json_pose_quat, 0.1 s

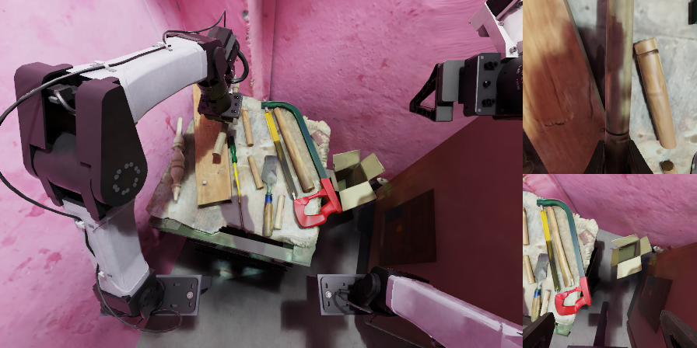R 275 -279 315, 47 3 -88, 3 -100 -2, 92. L 440 94 70, 20 -4 -98, -15 -99 1, 20. Camera 54 0 561, 40 -1 -91, 0 -100 1
{"right": {"position": [0.275, -0.279, 0.315], "rotation": [0.011, -0.971, -0.013, -0.240], "gripper": 0.092}, "left": {"position": [0.440, 0.094, 0.070], "rotation": [0.012, 0.992, -0.076, 0.102], "gripper": 0.020}}

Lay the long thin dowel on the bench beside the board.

{"left": {"position": [0.467, 0.086, 0.066], "rotation": [-0.012, 0.988, 0.097, 0.120], "gripper": 0.000}}
